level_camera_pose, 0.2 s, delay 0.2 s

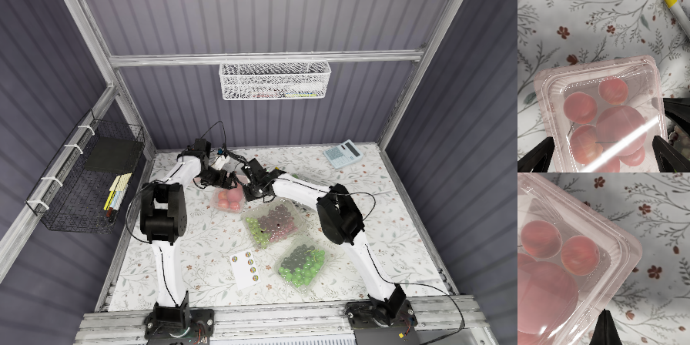R -41 825 576, -31 85 43, 91 13 39, 0. L -144 785 594, 42 87 26, 87 -30 -39, 93. Camera 870, -1 77 64, 100 1 0
R490706394469585543591513539000 L464696398542587526587470461093

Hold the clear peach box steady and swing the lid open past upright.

R490706394470585543591513539000 L464696399542587526587470461066
